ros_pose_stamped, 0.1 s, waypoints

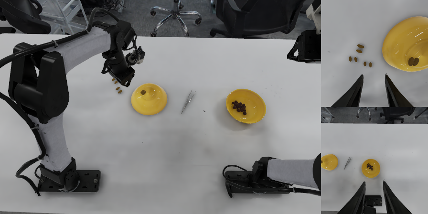R 277 -354 322, 47 1 -88, 0 -100 -1, 34. L 366 156 80, 5 -2 -100, -69 -72 -3, 43. Camera -81 2 715, 46 1 -89, 1 -100 -1
right_pose: {position: {x: 0.2769, y: -0.3536, z: 0.3217}, orientation: {x: -0.970, y: 0.003, z: -0.243, w: 0.005}}
right_gripper: {position: 0.0344}
left_pose: {position: {x: 0.3659, y: 0.1558, z: 0.0800}, orientation: {x: -0.927, y: 0.374, z: -0.028, w: 0.003}}
left_gripper: {position: 0.0431}

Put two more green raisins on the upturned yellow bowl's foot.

right_pose: {position: {x: 0.2768, y: -0.3536, z: 0.3222}, orientation: {x: -0.971, y: 0.005, z: -0.240, w: 0.003}}
right_gripper: {position: 0.0355}
left_pose: {position: {x: 0.3707, y: 0.1822, z: 0.0717}, orientation: {x: -0.915, y: 0.402, z: -0.030, w: 0.007}}
left_gripper: {position: 0.0444}
